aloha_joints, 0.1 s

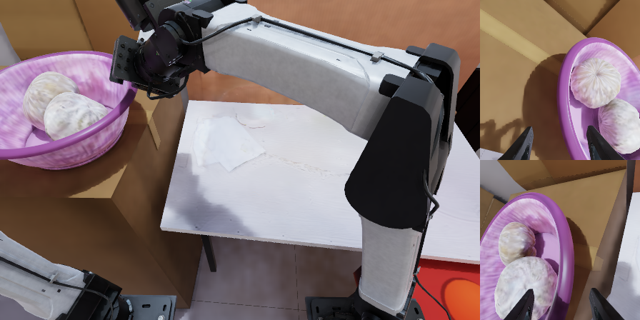R joints 52 110 110 -37 2 44, 343 199 286, 52 61 -60, 29 -78 -55, 56. L joints 74 97 103 -81 51 33, 222 514 295, 79 -6 -61, 31 -82 48, 56. Camera -81 0 558, 64 1 -76, 1 -100 0
[1.288, 1.692, 1.798, -1.415, 0.886, 0.580, 0.60, 0.914, 1.918, 1.921, -0.647, 0.039, 0.771, 0.60]

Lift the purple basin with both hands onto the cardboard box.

done
